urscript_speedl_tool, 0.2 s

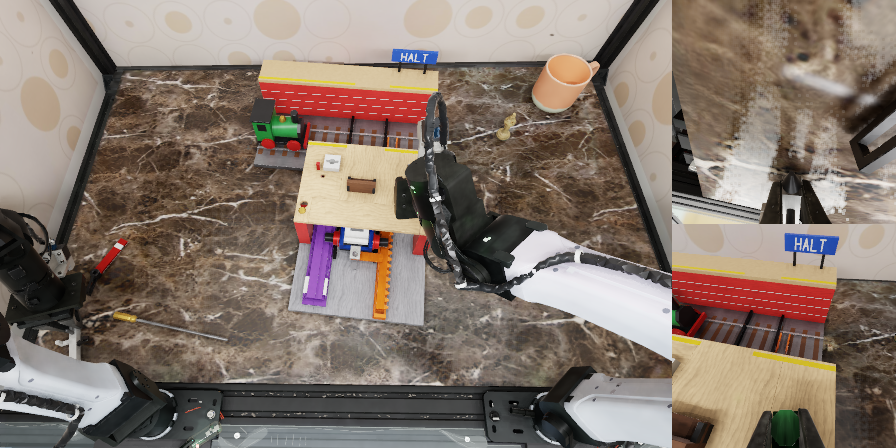R 116 548 358, -8 51 86, 100 1 9, 18. L -474 684 146, -4 95 -31, 94 13 30, 12. Camera 702, -2 90 44, 100 3 0

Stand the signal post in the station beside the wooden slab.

speedl(in_tool([-0.016, -0.002, 0.007, 0.00, 0.00, 0.00]), a=5) # right
rq_move(255) # right
speedl(in_tool([0.000, 0.000, 0.000, 0.00, 0.00, 0.00]), a=5) # left
rq_move(255) # left
